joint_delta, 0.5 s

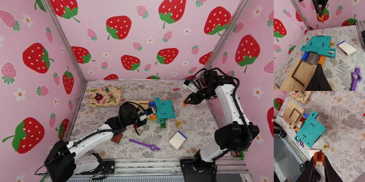R joints -5 95 103 -91 -30 -40, 312 -251 265, 16 49 -86, 62 -73 -30, 24. L joints -46 72 47 -1 15 27, 244 -9 225, 42 -81 -42, -90 -31 -31, 0. Camera -107 71 893, 63 -1 -78, -2 -100 0

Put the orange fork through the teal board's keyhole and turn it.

R595602608527448336476 L500500500499500500500
